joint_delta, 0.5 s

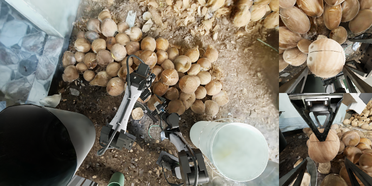R joints 35 114 37 63 -32 -7, 317 128 225, 36 91 -18, 93 -37 0, 91. L joints 4 106 93 -79 9 23, 337 209 268, -3 -16 -99, -32 -93 16, 82. Camera 257 184 1045, 9 4 -100, 44 -90 0

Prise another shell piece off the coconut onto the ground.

R528540550488529508501 L502501501503499482484
